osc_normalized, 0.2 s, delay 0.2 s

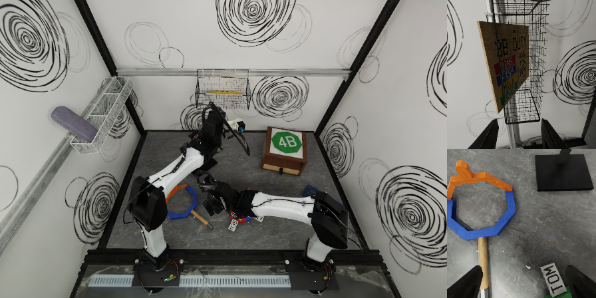R 232 90 116, 50 47 -73, 69 -73 0, 89. L 505 72 361, 99 -6 -11, -10 6 -99, 49. Camera -137 52 894, 64 -1 -77, 0 -100 1

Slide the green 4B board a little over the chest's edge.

[0.108, -0.133, 0.033, -0.014, 0.022, -0.086, -0.92, -0.001, -0.008, 0.001, -0.004, 0.000, 0.003, -0.07]
